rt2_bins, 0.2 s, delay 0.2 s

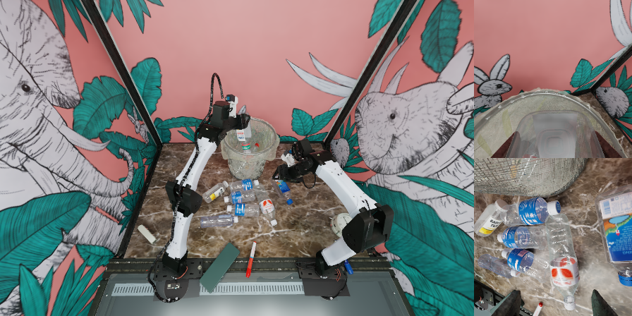R 335 -144 199, 20 45 -87, 7 -89 -44, 60. L 565 29 372, 77 -55 -32, -44 -82 37, 60. Camera -101 61 890, 63 -1 -78, -1 -100 0

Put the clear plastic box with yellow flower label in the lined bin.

0 125 131 112 128 139 138 84 122 116 115 150 122 111 98
